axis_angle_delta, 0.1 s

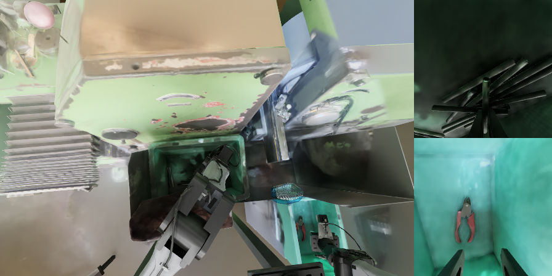R 4 -507 -25, 15 -28 -95, -6 -96 28, 45. L 288 -20 30, -14 13 -98, -71 -71 1, 7. Camera 312 10 859, 18 -7 -98, -9 -99 5

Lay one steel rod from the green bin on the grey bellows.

right position: 0.4 -1.5 7.1; rotation: -0.96 0.10 -0.25 1.6; gripper: 4.6
left position: 0.0 0.0 0.0; rotation: 0.40 0.08 0.91 0.5; gripper: 0.0
